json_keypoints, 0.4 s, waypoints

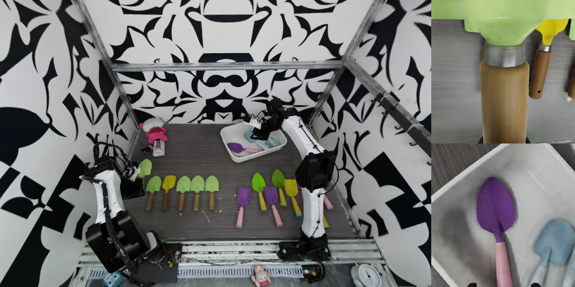R 503 -139 179, 31 45 -84, 91 -38 14, 39. L 203 385 142, 14 -17 -97, 7 -98 19, 23. Camera -120 64 884, 63 -1 -78, -1 -100 0
{"right": {"points": [465.6, -192.5, 279.8, 476.2, -127.7, 175.0, 530.2, -150.3, 183.2]}, "left": {"points": [186.0, 405.6, 258.6, 204.3, 363.7, 145.6, 201.3, 405.5, 137.7]}}

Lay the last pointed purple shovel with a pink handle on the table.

{"right": {"points": [482.0, -206.9, 259.7, 477.4, -156.4, 146.8, 535.0, -172.3, 153.4]}, "left": {"points": [186.5, 456.6, 196.1, 190.7, 446.4, 76.2, 190.7, 466.4, 76.2]}}
